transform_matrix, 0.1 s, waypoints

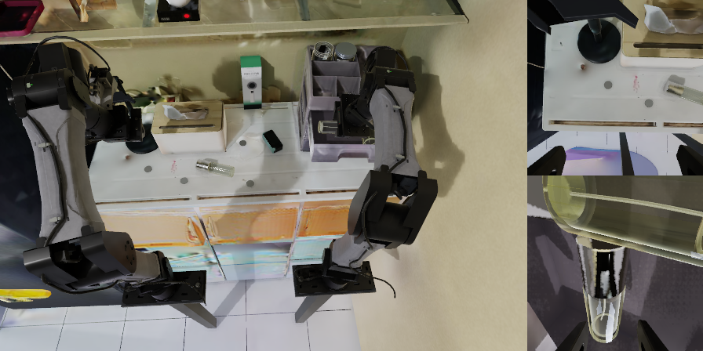R 333 -250 170, 39 18 -90, -92 2 -40, 42. L 273 269 250, 45 -1 -89, 3 -100 3, 92. Camera -178 -23 779, 52 -3 -85, -6 -100 0
right matrix: 0.056 -0.918 0.392 0.333 -0.983 0.019 0.185 -0.250 -0.177 -0.396 -0.901 0.170; gripper: 0.042
left matrix: 0.895 0.027 0.446 0.273 0.036 -0.999 -0.011 0.269 0.445 0.026 -0.895 0.250; gripper: 0.092

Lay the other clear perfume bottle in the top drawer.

right matrix: 0.151 -0.892 0.426 0.315 -0.979 -0.075 0.191 -0.239 -0.138 -0.446 -0.884 0.225
left matrix: 0.894 0.027 0.446 0.273 0.036 -0.999 -0.011 0.269 0.446 0.026 -0.895 0.250
